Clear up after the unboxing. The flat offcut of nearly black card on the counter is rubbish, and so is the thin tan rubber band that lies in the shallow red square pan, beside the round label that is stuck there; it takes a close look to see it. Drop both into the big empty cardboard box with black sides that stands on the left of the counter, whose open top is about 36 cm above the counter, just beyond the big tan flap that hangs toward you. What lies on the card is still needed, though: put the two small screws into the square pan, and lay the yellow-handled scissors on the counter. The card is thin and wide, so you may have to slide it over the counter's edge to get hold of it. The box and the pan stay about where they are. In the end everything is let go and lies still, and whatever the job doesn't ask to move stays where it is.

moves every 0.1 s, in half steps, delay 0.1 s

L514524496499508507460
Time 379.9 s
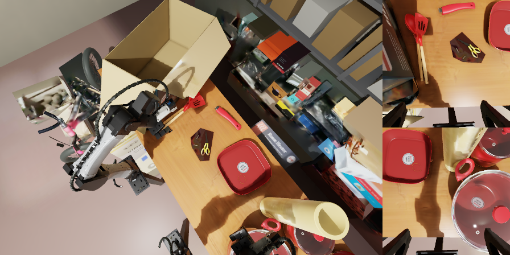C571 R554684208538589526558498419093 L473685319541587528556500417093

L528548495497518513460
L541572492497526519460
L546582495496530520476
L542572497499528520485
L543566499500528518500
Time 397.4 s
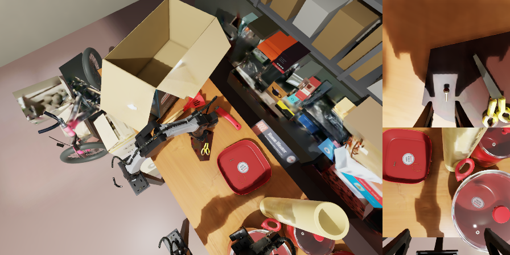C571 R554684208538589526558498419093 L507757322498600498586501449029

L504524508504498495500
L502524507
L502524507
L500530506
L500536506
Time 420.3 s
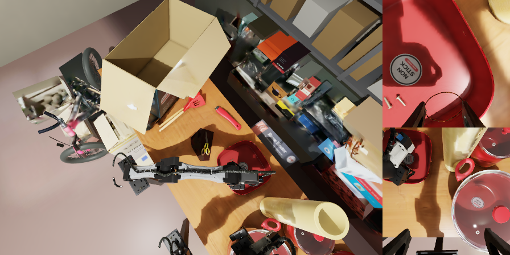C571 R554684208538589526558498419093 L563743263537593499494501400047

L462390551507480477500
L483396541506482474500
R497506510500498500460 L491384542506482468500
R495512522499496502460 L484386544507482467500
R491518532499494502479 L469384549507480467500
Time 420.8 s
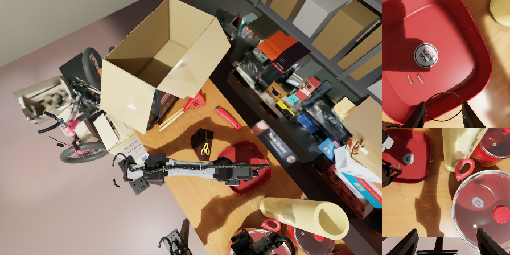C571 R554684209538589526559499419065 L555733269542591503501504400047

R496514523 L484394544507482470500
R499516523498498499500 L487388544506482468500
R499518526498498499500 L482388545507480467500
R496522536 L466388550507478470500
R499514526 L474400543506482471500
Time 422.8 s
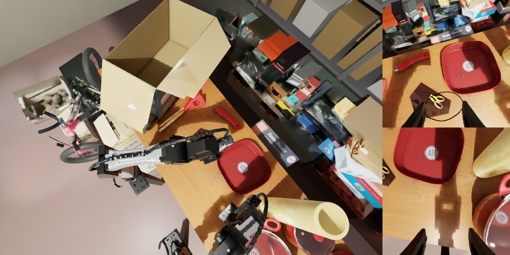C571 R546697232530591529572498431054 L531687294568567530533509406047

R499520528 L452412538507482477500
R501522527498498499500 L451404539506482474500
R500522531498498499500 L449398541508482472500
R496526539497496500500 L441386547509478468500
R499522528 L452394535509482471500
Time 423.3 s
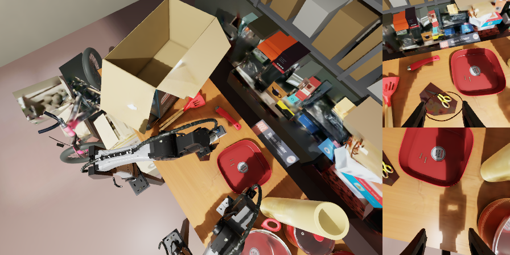C571 R544700238528591530576498434054 L524679301569562537541508409047

R499524528497500500500 L448392537509482471500
R498524533498498499500 L445394543509482471500
R495526537 L440398549508480472500
R494532544497494500500 L433394554509478471500
R494534547497494500500 L432392552510478469500
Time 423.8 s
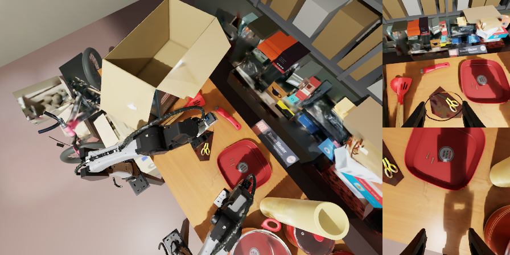C571 R542704245526592530578498438054 L517668309570555546551507414047

R498528540 L441406542509482474500
R496528541498496499500 L440412546509484477500
R495528546498494499500 L438414552509484477500
R496524539 L445426540508486478500
R495528543498496499500 L445426540510488479500
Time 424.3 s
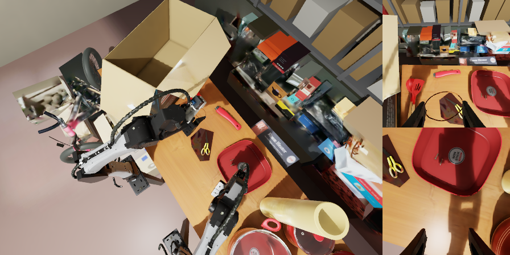C571 R540710253523593530582498443054 L508659321567549556562504422047

R495524549498496499500 L444424541511488478500
R498518540 L449428535511490481500
R498520546501496498500 L447432541511488481500
R497516550503494497500 L447432544513488482500
R498508546503496497500 L452434538513490482500
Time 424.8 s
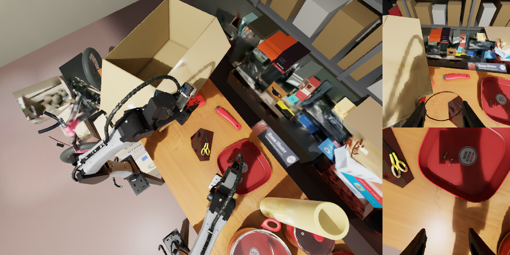C571 R537716260520594528585498447054 L501656331563547562569503427047

R496514551503494497500 L452438544513490482500
R496516554503494497500 L456444549513490482500
R499512544503496497500 L464444540513492485500
R497516550501494498500 L464446545513492485500
R494518553501494498500 L466448552514492486500
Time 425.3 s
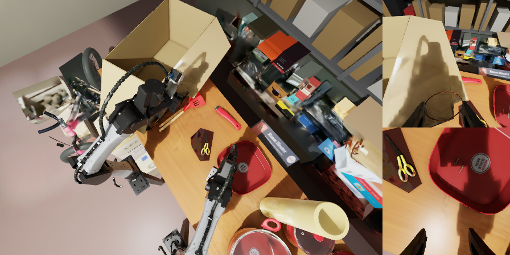C571 R535720268518594528587498451054 L492655342558545568576502435047

R495512546503494497500 L468450544514492486500
R493518549501494498500 L466448550514490486500
R493518552501492498500 L466444552517490486500
R497514547503494500500 L471442544517492486500
R493520549501492498500 L464446551517490486500
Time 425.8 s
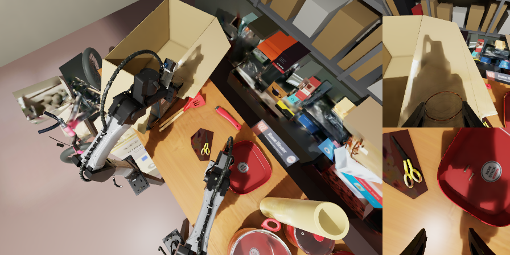C571 R533724276516594528590498456054 L486655354552545572581501441047

R489520551500492500500 L465444554516490487500
R491514548503492500500 L468442544519492487500
R489520551502490501500 L466444550518490489500
R489524551500490500500 L466446552518490489500
R491518545500492500500 L470446545518490489500
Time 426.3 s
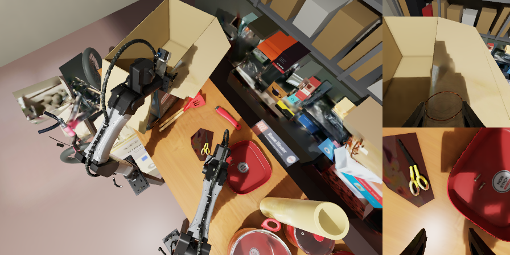C571 R531728283515595528591498459054 L480655365547545576585501447047

R485522548500488500500 L464448551519488490500
R484524550499488502500 L465446554518488491500
R489518543500490500500 L468440544519490490500
R485524545499488502500 L464442551519488490500
R482530545497486503500 L463448553518488491500
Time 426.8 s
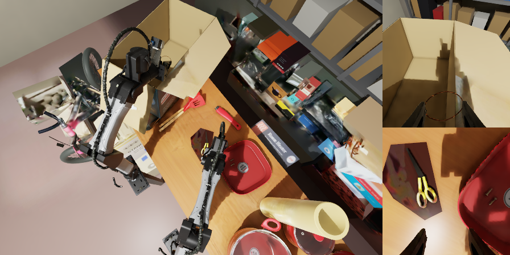C571 R530732292514595529593498464054 L473656377540544581590501455047

R485522540497488503500 L468444544519490493500
R482530540495488503500 L464448551519490493500
R479532540495488503500 L462454554518488494500
R483526533495488503500 L465448544519490493500
R478532532495488503500 L463456550519488493500
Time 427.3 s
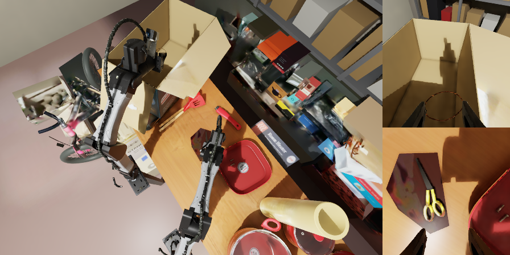C571 R528736302512595530595498469054 L467657389533543584593501463047

R479534534492486504500 L463464553518488494500
R483528530495488503500 L469456542519490493500
R481536526495488503500 L467462545519490493500
R480542514492490504500 L469464539518490494500
R483540520493492502500 L471462541521490494500
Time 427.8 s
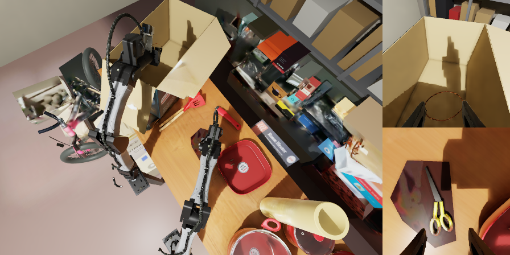C571 R526741308509595530597499474054 L461661398528544585595501469047

R486534517495492503500 L476458532518492494500
R488532508495494503500 L480456527518494494500
R492528501495494503500 L482452521521494494500
R492526501496496502500 L480452520521494494500
R493528502496496502500 L482454519520494496500
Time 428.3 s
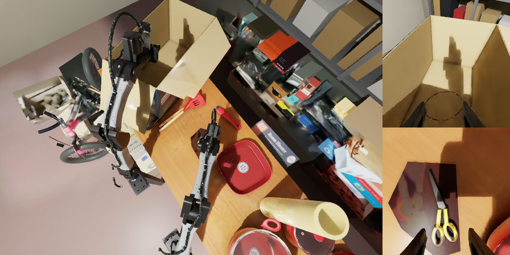C571 R524745311508595529597499476054 L458664404525543587596501472047

R493532502496496502500 L483462517517494496500
R493536502496496502500 L483468517514494496500
R493536502496496502500 L483466517514494496500
R492538501496496502500 L481464516515494495500
R492536501496496502500 L485456511517494496500
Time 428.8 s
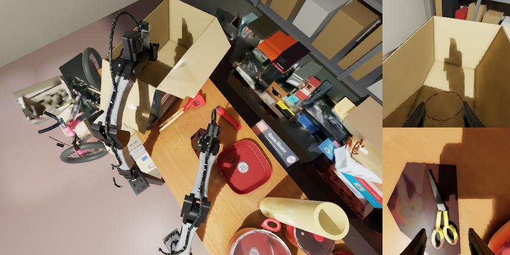C571 R525746311508595529597499476054 L456666407524543587596501474047

R491532498496496502500 L488450505518496494500
R493528499496496502500 L490448502517496496500
R491526498496496502500 L490450502517496496500
R492524501496496502500 L490452502517496496500
R491524498496496502500 L490452502517496496500
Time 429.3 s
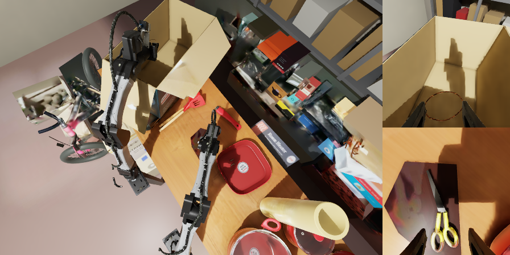C571 R525747311508595529597499476054 L456666408523542588597501474047

R491524498496496502500 L490452502517496496500
R491524498496496502500 L490454502515496495500
R491522498496496502500 L490454499514496496500
R491522498496496502500 L490458499514496496500
R493522499496496502500 L490460499513496498500
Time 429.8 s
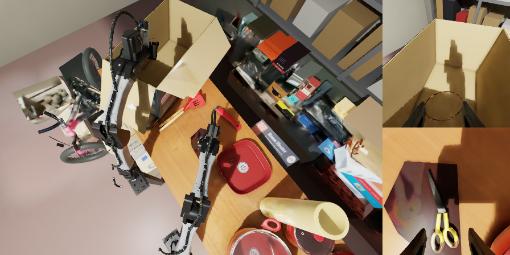C571 R524747311508595529597499476054 L456665409523541588597501474047

R493520499496496502500 L490460499513496498500
R493520499496496502500 L490462497511496496500
R493518499 L490462497511496496500
R494516500 L490462497511496496500
R494516500 L491462498511496496500
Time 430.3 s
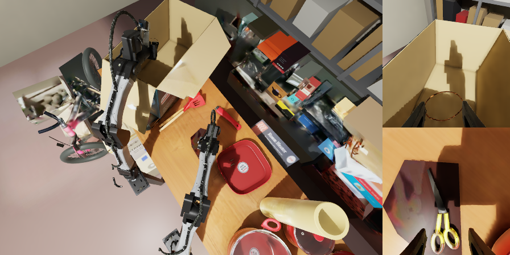C571 R524748311508595529597499477054 L456664409523540588597501474047

R494514500 L490462497511496496500
R496512499 L490464497510498498500
R494512500 L491466495510498498500
R494512500 L493466496510498498500
R494512500 L494466495510498498500
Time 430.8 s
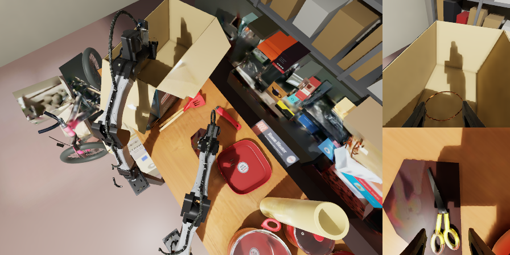C571 R524749311507596528597499477054 L455664409523540589597501475047

R494512500 L494468495510498498500
R494512500 L494468495510498498500
R496510499 L494468495510498498500
R497506500 L495470493507498498500
L495472493507498498500
L495472493507498498500
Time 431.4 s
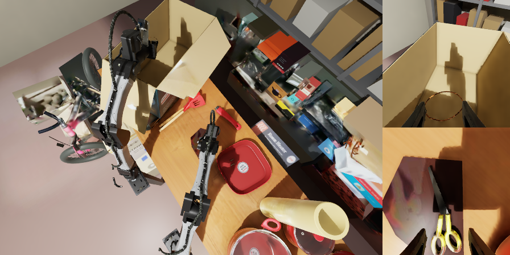C571 R523750311507596528598500478054 L455663409523539589597501475047

L495472493507498498500
R493516499496498499500 L495472493507498498525
R488530498493494499500 L495472493507498498525
R487542494490494499500 L495472493507498498515
R492544491490496499500 L495472493507498498500
R496538486489500501500 L495474493507500498500
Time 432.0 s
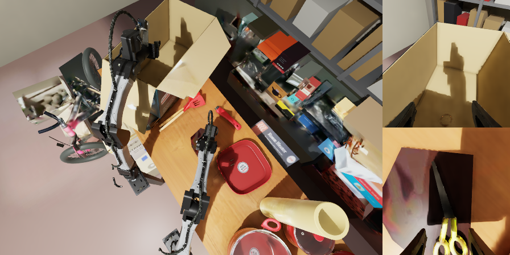C571 R521755311505597524598499481054 L455663409523539589597501475071

R500538482489500501500 L496474492507500498500
R499540476486502501500 L498476493
R498548472483500501500 L498480493
R499552467482500503500 L498484493
R497552469482500503500 L498484493
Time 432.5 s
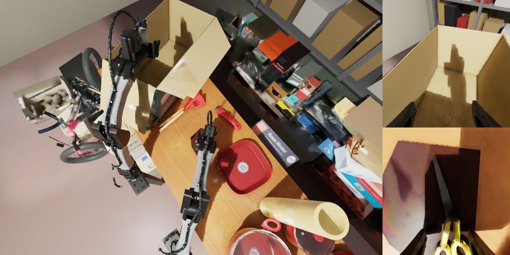C571 R521757310505597523598499481054 L455662409522537590597501475071

R496558465479500503500 L498486493
R497562461477500502500 L498486493
R495568459476500503500 L498486493
R494572455473500504500 L498486493
R493574452473500504500 L498486493
R493574452473500504500 L498486493
R493574452473502504500 L498488493
R493574452473500504500 L498492496
R493574452473500504500
R493574452473500504460 L499504502
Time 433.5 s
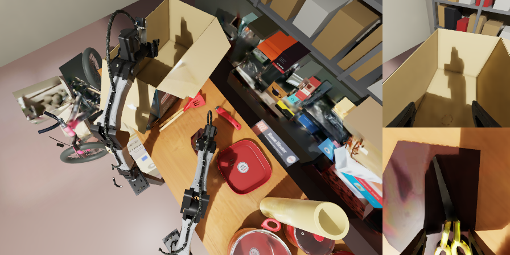C571 R521757310505597523598499481054 L455659408523535591597501475071

R493574452473500504460 L500506503
R495576451473502504465 L500506503
R495574451473502504469 L500506503
R495574451473502504469 L500506503
R495576451473502504469 L500506503
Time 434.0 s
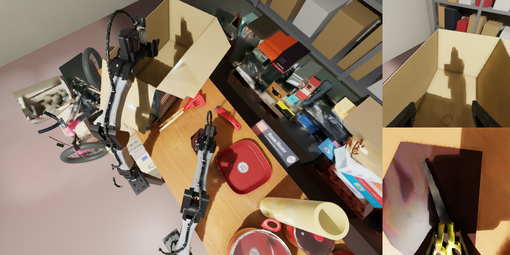C571 R521757311505597523598500482032 L455659408522535591597501476071

R495576451472502505490 L502506501
R495574451473502504490 L502506501
R495574451473502504490 L502506501
R495574451473502504490 L502506501
R495574451473502504490 L502506501
R495574451473502504490 L502506501
R495574451473502504490 L502506501
R495574451473502504490 L502506501
R495574451473502504490 L502506501
R495574451473502504490 L502506501
R495574451473502504490 L502506501
R495574451473502504490 L500506503
R495574451473502504490 L502506501
R495574451473502504490 L502506501
R495576451473502504490 L502506501
R495574451473502504490 L502506501
R495574451473502504490 L502506501
R495574451473502504490 L502506501
R495574451473502504490 L502504501
R495574451473502504490 L502504501
R495574451473502504490
R495574451472502505490
R495574451473502504490
R495574451473502504490
R495574451473502504490 L502504501
R497554461479502503490 L512490479498504499500
R496536471485500503490 L525476458498508499500
R499508483490500502490 L535464438499512502500
R500480494497500500490 L539452423500514500500
R500472497498500499490 L537456429500514500500
R502448488 L537466426499514502500
R504426480 L541478424496516502500
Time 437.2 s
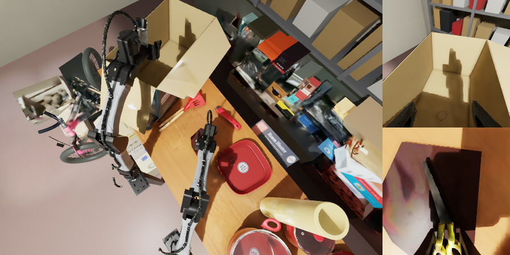C571 R521756311504597523598500482032 L459652400527533590596501471071

R504432480 L536492439495514503500
R508434462 L539492433495516503500
R513436448505502497490 L539494426495516503500
R513440454507502498490 L533500436495514503500
R519440459513502498490 L537498429496516502500
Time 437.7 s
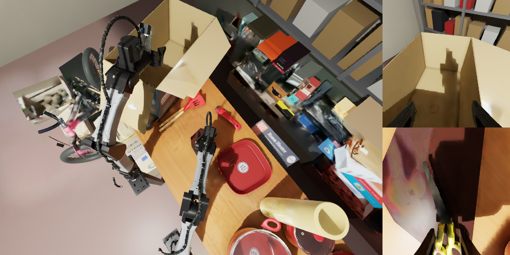C571 R519753303503599517599500483032 L466649388534535587593501464071

R527448462517502496490 L538498425497516503500
R523460464511502496490 L533502439497514503500
R523458464512502495490 L539498433497516503500
R523456464514500496490 L537498429497516503500
R517460465511500496490 L529504441497514503500
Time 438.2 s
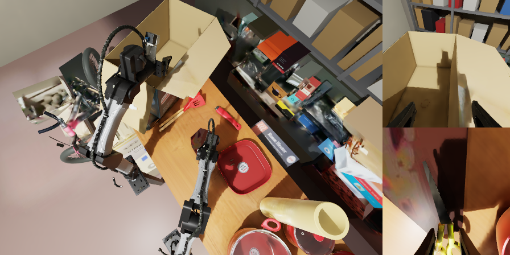C571 R521752294503598518598500483032 L472648377541535584590501456071

R522456461513502498490 L533502433497514503500
R521458460514502496490 L534500429497514503500
R515462463511502496490 L529502441497512503500
R518462460511502496490 L532502435497514503500
R519462459514500496490 L529504432497512503500
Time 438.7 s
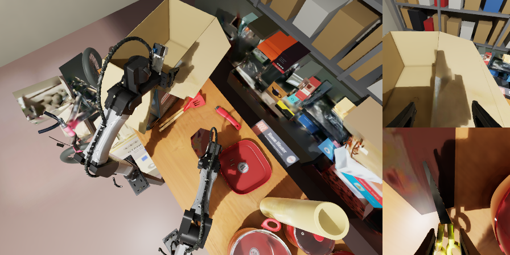C571 R523751285503598518598500482032 L480648364551535579584501446071

R517468462511500496490 L524508444496508505500
R519466456511500496490 L529504435497510503500
R521466457511500496490 L527504434497510503500
R514468462510500498490 L521508444496508505500
R518468457510502498490 L523504439496510505500
